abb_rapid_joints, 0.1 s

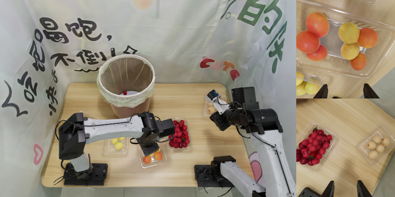R joints 7 51 66 -76 -7 -28, 189 -267 244, 47 18 -86, 56 -82 14, 34. L joints -72 98 76 -70 0 -12, 90 24 106, -1 3 -100, -87 -50 0, 52. Camera -152 21 898, 54 0 -84, 1 -100 1
T_ROB_R: MoveAbsJ [6.6,50.7,66.2,-76.1,-6.9,-28.1], vmax, fine, tool0;
T_ROB_R: g_MoveTo 33.7;
T_ROB_L: MoveAbsJ [-72.4,98.5,75.9,-69.7,0.2,-12.4], vmax, fine, tool0;
T_ROB_L: g_MoveTo 51.5;

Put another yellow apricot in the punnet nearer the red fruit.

T_ROB_R: g_MoveTo 34.4;
T_ROB_L: MoveAbsJ [-73.5,100.5,78.8,-69.1,0.3,-8.5], vmax, fine, tool0;
T_ROB_L: g_MoveTo 52.0;
